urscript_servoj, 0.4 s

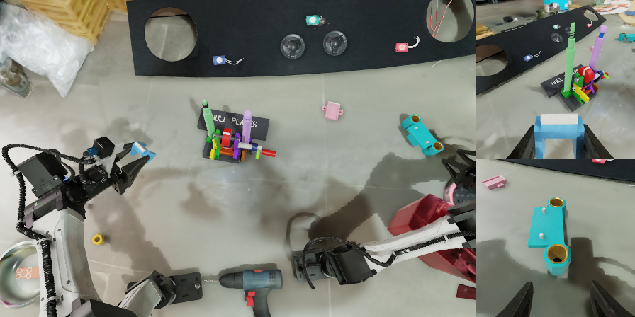R joints -78 151 130 -80 -59 -104, 239 -659 65, 82 28 -51, 33 -94 0, 57. L joints 26 80 56 -37 67 59, 328 220 228, 58 -74 -34, -79 -61 -2, 43. Camera 87 17 829, 30 -5 -95, -15 -99 0
servoj([-1.3626, 2.6433, 2.2624, -1.3968, -1.0309, -1.8178]) # right
rq_move(101) # right
servoj([0.4607, 1.3878, 0.9769, -0.6389, 1.1673, 1.0351]) # left
rq_move(137) # left

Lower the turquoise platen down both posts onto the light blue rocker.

servoj([-1.3329, 2.6377, 2.2174, -1.2986, -1.0421, -1.7611]) # right
rq_move(99) # right
servoj([0.4613, 1.3887, 0.9718, -0.6466, 1.1631, 1.0343]) # left
rq_move(255) # left
